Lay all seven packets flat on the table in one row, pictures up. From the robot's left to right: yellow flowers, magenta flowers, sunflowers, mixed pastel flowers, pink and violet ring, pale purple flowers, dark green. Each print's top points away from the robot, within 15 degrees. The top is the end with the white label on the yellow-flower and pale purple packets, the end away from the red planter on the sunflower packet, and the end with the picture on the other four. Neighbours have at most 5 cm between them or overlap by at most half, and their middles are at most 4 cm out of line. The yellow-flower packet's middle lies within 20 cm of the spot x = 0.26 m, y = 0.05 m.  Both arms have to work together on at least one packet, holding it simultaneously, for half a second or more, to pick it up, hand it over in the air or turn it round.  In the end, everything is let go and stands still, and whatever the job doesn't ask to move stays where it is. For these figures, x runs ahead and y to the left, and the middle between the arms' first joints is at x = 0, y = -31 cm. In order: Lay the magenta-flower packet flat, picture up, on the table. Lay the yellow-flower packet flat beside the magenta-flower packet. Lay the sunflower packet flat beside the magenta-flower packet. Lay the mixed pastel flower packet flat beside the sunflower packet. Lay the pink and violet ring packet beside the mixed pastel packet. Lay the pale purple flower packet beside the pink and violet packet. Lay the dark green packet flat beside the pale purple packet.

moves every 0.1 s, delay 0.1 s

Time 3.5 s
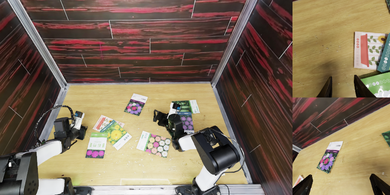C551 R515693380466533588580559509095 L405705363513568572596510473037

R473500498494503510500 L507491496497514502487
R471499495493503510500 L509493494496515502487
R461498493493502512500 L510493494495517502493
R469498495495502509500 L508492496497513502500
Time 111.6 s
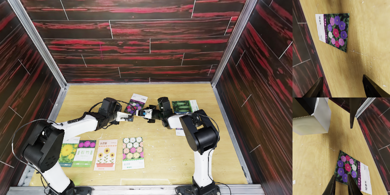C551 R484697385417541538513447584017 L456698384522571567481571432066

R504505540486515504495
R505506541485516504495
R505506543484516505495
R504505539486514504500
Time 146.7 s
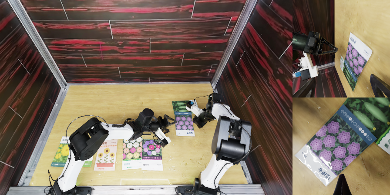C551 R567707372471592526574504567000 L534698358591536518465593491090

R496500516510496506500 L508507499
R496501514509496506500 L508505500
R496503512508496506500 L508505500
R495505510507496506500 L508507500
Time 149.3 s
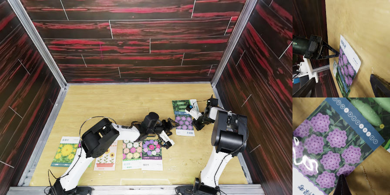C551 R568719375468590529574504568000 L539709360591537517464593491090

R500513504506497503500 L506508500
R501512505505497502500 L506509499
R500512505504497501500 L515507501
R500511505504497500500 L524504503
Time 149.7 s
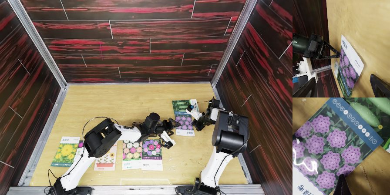C551 R568719375466589531574505568000 L542709361592535518466594493090

R500511505504497500500 L532503504498500502500
R500510505504497500500 L533502503497500503500
R496507506503497501500 L522500501497499502500
R493503506502497501500 L510497498497499502500
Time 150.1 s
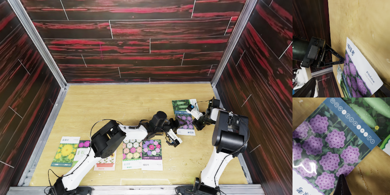C551 R569718377468589533574501567000 L553709363592535518465594494090

R492502505501497502500 L502498497498499501460
R491501505501497502500 L500498498498500501460
R491493505501497503500 L501495498499500500460
R490484506501497503500 L501495498499500500460
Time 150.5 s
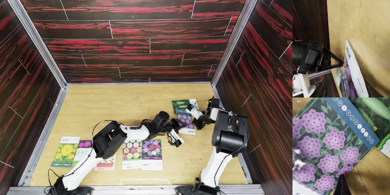C551 R569718377469589533574500568000 L553710363591537518464593492042

R491470503502497504500 L501494498499500500460
R494458501503497504500 L501494498499500500477
R510458499505502504500 L502492499499500499494
R523468496504506504500 L502491498
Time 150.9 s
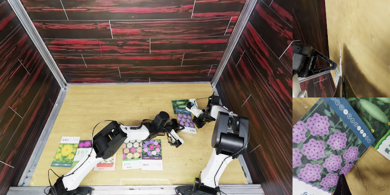C551 R568711376469590530573502568000 L552710363591538518463592492003

R535474497505509504500 L502492498
R540476500506510503500 L502493498
R539475503508510502500 L501493498
R530475506509507502500 L501479498
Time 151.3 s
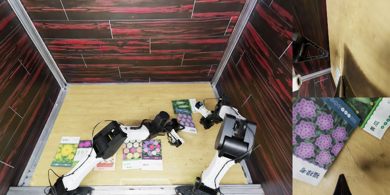C551 R581709371473591531582506557000 L553710363591537518463593492003

R523476508510504501500 L501464498
R512479511510501501500 L501464498
R505480512510499501500 L492458498497495496497
R502481513510498501500 L484455499496489493497
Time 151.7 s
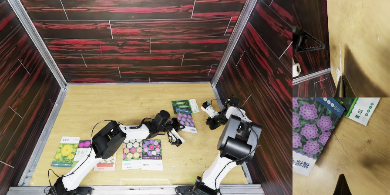C551 R586708370474591532585506552000 L553707363590538518463592490003

R502481514510498501500 L474459500494483491497
R502481514510498501500 L471462502493478489497
R502481514510498501500 L469466504493476488497
R502481514510498500500 L468467506492474487497
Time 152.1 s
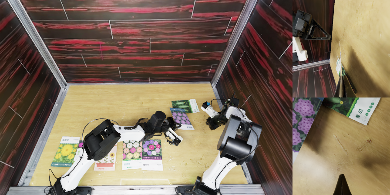C551 R586708369474591532585506552000 L544702362587537532469592477003

R502481514510498500500 L468465507493473486497
R502481515510498500500 L467463508493473485497
R503481514510498501500 L466461508493472485497
R503482514510498501500 L464462508493472485497
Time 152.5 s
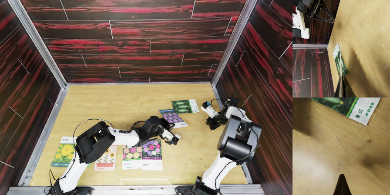C551 R586708369474591532585506552000 L534698363579535550483591463003

R502482514510498500500 L463464508493472485497
R502482514510498500500 L462466507493472486497
R502482514510498500500 L461469506492472486497
R503482514510498501500 L460470505492472486497
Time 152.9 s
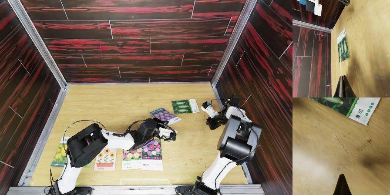C551 R586708369474591532585506552000 L525692364568532567503589455003

R503482514510498501500 L459472504492472487497
R502482514510498500500 L457476504491472489497
R502482515510498500500 L466483503493479492497
R502482515510498500500 L467487502493481493497
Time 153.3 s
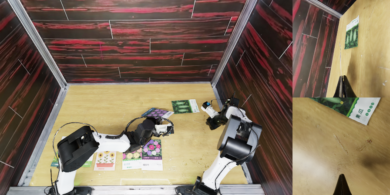C551 R586708369474591532585506552000 L516684365553530579525584452003

R503482514510498500500 L468491500493482494497
R503482514510498500500 L469492498493483495497
R503482514510498500500 L475491498495487496497
R502482515510498500500 L477490498496488496497
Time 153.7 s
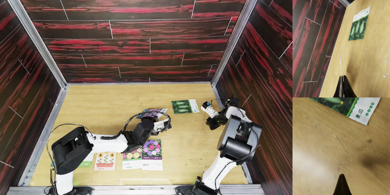C551 R586708369474591532585506552000 L510683366543532585536580452003

R503482515510498500500 L478492498496489497497
R503482515510498500500 L480491497496490497497
R503482514510498500500 L481489497497491497497
R503482515510498500500 L482488498498491497497
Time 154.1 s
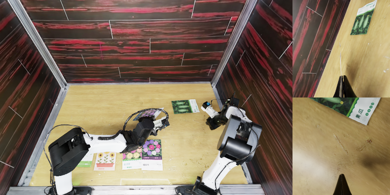C551 R586708369474591532585506552000 L506683366536535587541577452003

R503482515510498500500 L482487498498491497497
R503482515510498500500 L483486498498492497497
R503482514510498500500 L487486498499494497497
R503482514510498500500 L491485498500495497497
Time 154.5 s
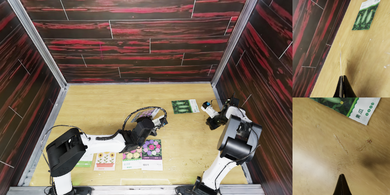C551 R586707370474591532585506552000 L503683366531537588545575452003

R502483513510498501500 L493486499501497497497
R501485513509498501500 L494485499502498497497
R501486513509498501500 L495484499502498497497
R501486513509498501500 L495485499502498498497
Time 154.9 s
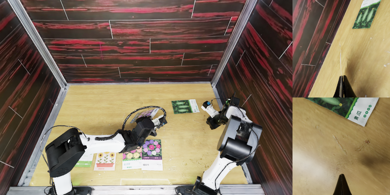C551 R587706370475591533585505552000 L502683366530538588546575452003

R501486512509498501500 L495484499502498497497
R501486512509498501500 L495485499502498498497
R501486512509498501500 L495485499502498497497
R501486512509498501500 L495485499502498498497
R500487512508498501500 L495485499502498498497
R500488511507498501500 L495485499502498498497
R500492508505498501500 L496485499502498497497
R499495505504498501500 L496485499502499498497
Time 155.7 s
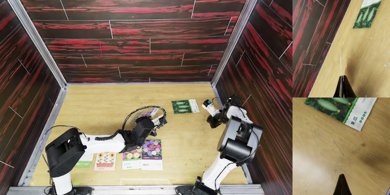C551 R587704372475589537585502552000 L502683366529537588546575453003

R499496504503498501500 L496486499
R499496504503498501500 L496488499
R499496503503499501500 L496490499
R500496504503499501500 L497491499
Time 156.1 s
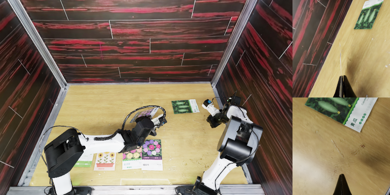C551 R587704372474589537585502553000 L502681366529537588547575453003

R500497503503499501500 L497491499
R499497503 L497491499
R499497503 L497491499
R499497503 L497491499
R499497503 L497491499
R499497503 L497492499
R499497503 L497495499
R499497503 L498500499
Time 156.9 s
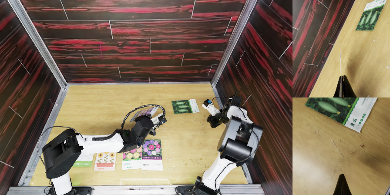C551 R587704372474589538585503553000 L501678366530535589548575455003

R499497502 L498503499
R499498502 L499505499
R500498501 L499505499
L499505499
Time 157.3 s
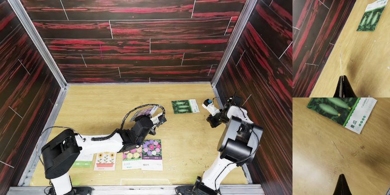C551 R587703373473588539584502553000 L501678366530535589549575455003

L499505499
L499504499
L499504499
L499504500
L499504500
L499504500
L499504500
L493503500496496499497
L487501500493493497497
R486499496498501496514 L478497500489488495497
R472497491496502493508 L473489502487484492497
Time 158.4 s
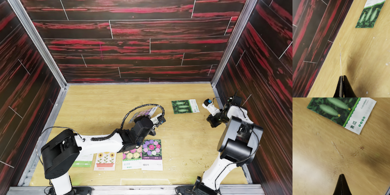C551 R587703373473588539584502554001 L499680365527539588549573453003

R474499490496502493505 L480487503491486492497
R470503486495504491505 L479488504492486493497
R472508483494507490509 L477495504491485494497
R467510478493509488505 L475495504491484495497
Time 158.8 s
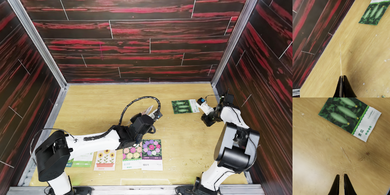C551 R576699370479590539583495555015 L494677364518547587560565453003

R475507485495508490500 L480493505493487495497
R479505487498510489510 L479491504494487495497
R478506486500512488510 L477491504494486495497
R471506483501512487505 L475490504494484494497
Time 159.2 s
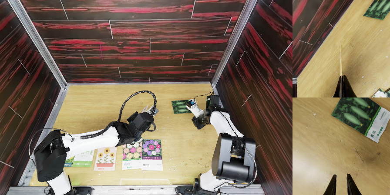C551 R564698366489591539584488553024 L489676364510553585567559455003

R478505488501511490500 L479490504495486495497
R483503491504513490509 L478492504496485495497
R482505490505514490509 L477493503495484496497
R473504485507514490505 L474493504495483496497
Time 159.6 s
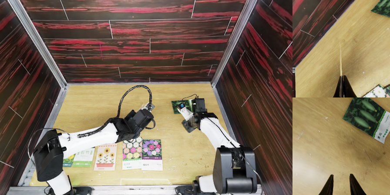C551 R553697362498590543584479549033 L484674365502557582575554461003

R480502490507512492500 L478494504496486497497
R484501492509514493510 L477498503496485498497
R482501492511516493510 L476500502496484498497
R474501489513515493505 L474499503496482497497
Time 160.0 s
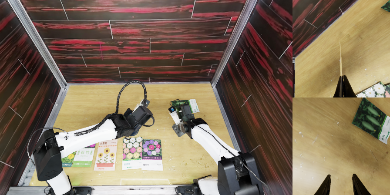C551 R541696358504587549585472544042 L479671365495560580581549469003

R482500493512514494500 L478501504497485499497
R486498495514516496510 L477505504497485500497
R483497495517516498510 L476508503496484500497
R474497491519515498505 L474508504496482500497
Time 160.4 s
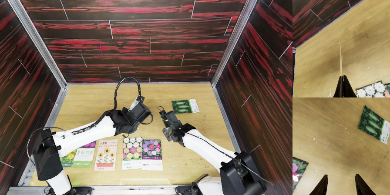C551 R530695354508581558586465537051 L474670365487562577587545478003

R483498495515514498500 L479508504497485501497
R486497497517515500508 L480508503498486502497
R483497497518516501508 L481509503498486502497
R475495494520514502505 L481508504498486502497
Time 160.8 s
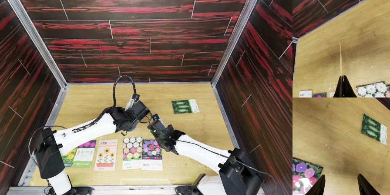C551 R520694350510574567589463527059 L470670365480564574590542488003

R471495493521513505508 L482508504498488502497
R471490496524514508508 L483508503499489503497
R473486500524514509500 L486508503499491503497
R470485499525513511508 L489507504499493504497
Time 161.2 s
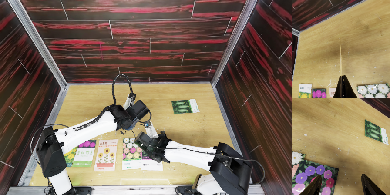C551 R510694345510566575591464520066 L467671365475565572591541495003

R469485498525513513507 L491506505499495504497
R474487498522511512500 L492505505499496504497
R473486497523511514507 L493505505500497504497
R471485496523511516507 L494504505500497504497
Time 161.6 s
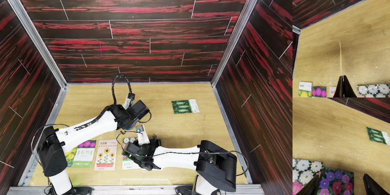C551 R498692343507554584596472510075 L466671365473565571591541497003

R475487496521509513500 L494504505500497504497
R473488495521508515500 L494505504500497504497
R472487494522509517500 L494505504500497504497
R477488495519508514500 L494505504499497504497
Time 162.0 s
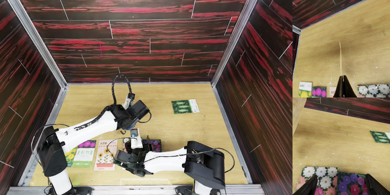C551 R487690340503542591599488502080 L466671365473565571591541497003

R473488493519507517500 L494505504499497504497
R472488492520507519500 L494505504499497504497
R478490494517506515500 L495505505499497504497
R475491492517506517500 L495505505500497504497
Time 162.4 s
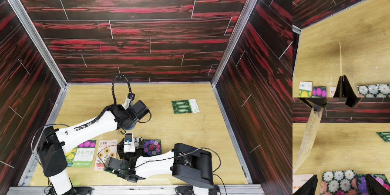C551 R477689337499533595600502500080 L466671365473565571591541498003

R473489491518506520500 L495504504500498503497
R465489488519505523500 L494503502500498503497
R464490485518505525500 L495503502500498503497
R471490492516505523500 L495503502500498503497
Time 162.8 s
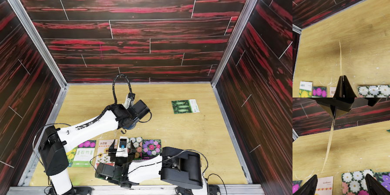C551 R465688333493520598597524502080 L466672365472565570591541498003

R477490499514506520500 L495503502500498503497
R489493514510506513500 L495503502499498503497
R498497525507506507500 L495503502499499503497
R504499528505506503500 L496503502
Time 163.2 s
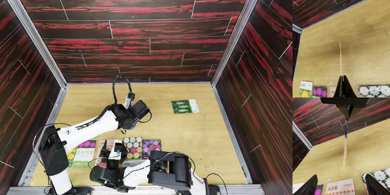C551 R457685335490510599592540505080 L465672365471565570591542499003

R505503526504505501500 L497503502
R503507514502503499500 L497503502
R501509505501502498500 L497503502
R501510501 L497503502
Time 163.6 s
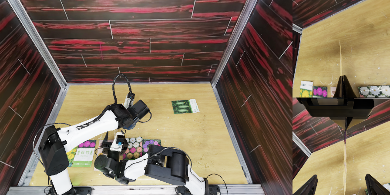C551 R458683343494508599591542503080 L465672365471565570591542499003

R502510502501502498500 L497503502
R502511510501503498500 L497503502
R502512517501503498500 L498503502
R503513522501503498500 L499503501
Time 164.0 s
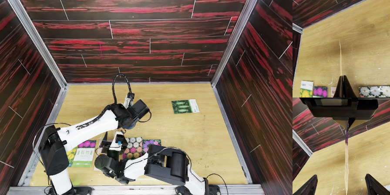C551 R457683344492508599591542504080 L465672366470565570591542499003

R503512521501503498500
R501511516
R500511511
R500511509
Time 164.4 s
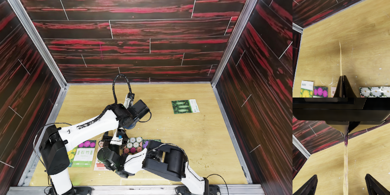C551 R457683351493507600591542503080 L464672366470565570590543499003

R502512507
R502512507
R503513508
R502513509
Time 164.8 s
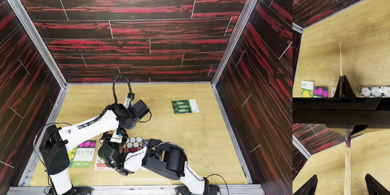C551 R457683353493507600591542504080 L464672366469565570590543499003

R503513507
R503513504500502498460
R503513501500502498460
R503513500500502498460
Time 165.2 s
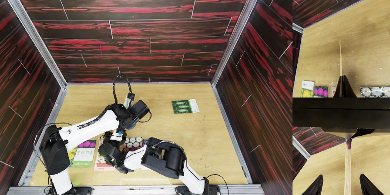C551 R457683355493507599591542504042 L464673366469565570590544499003

R503513500500503498460
R504514500500503498469
R502512500500502499492 L505501500500500497497
R501511499 L505502498
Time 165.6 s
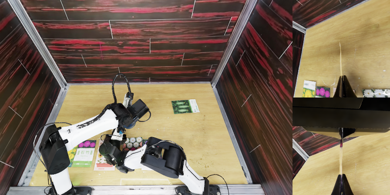C551 R458684356495507600591542502003 L463672367467563570589545502003

R501511499 L505502498
R501511498 L504502498
R501511498 L504502498
R501511499 L505502498
R501511499 L504502498
R501511498 L505502498
R501511498 L505503498
R501511498 L504503498
R501511499 L505503498
R501511499 L505502498
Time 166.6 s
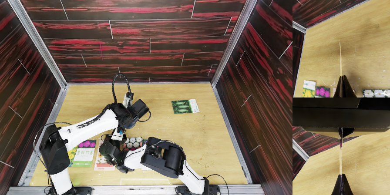C551 R458684356495506600590543502003 L463672367467563570589545502003

R501510498 L504502498
R501510498499501497499 L504502498
R501510498499501497499 L504501498
R501510498499501497499 L504501498
R501510498499501497499 L504502498
R501510498499501497499 L504501498
R501510498499501497499 L504501498
R501510498499501497499 L504501498
R501509498499501497499 L504501498
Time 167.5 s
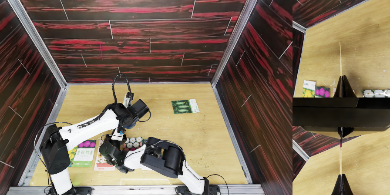C551 R458684356495506600590544502003 L463672367467563570589545502003

R500508498499500497499 L504500497
R500508498499500496499 L504500497
R500508498499500496499 L504500498
R500508498499500496499 L504500498
R500508498499500496499 L504500497
R500508498499500497499 L504500498
R500507498499500497499 L504499498
R500507499499500497499 L504499498
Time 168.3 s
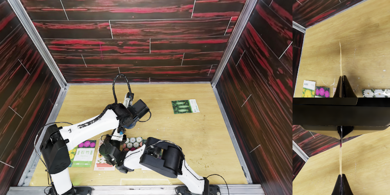C551 R458685356496506600590544501003 L463673367467564570589545501003

R500506499499499497499 L503499498
R500505499 L503498498
R500505498 L503498498
R500505499 L503498498
R500505499 L503498498
R500505499 L503498498
R500505499 L503498498
R500505499 L503498498
R500505499 L503498498
R500505499 L502498498
R500504499 L502498498
R500504499 L502498498500501498540
R500504499 L502498498500501499540
